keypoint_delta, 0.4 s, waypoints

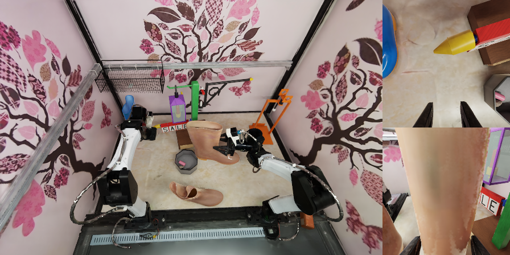R 125 647 434, -99 4 14, 14 1 99, 54. L -225 693 513, 5 88 47, 99 0 -11, 34. Camera 911, 0 77 64, 100 0 0

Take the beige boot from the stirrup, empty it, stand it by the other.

R499497501506499538494497460 L500500500505499500496500501
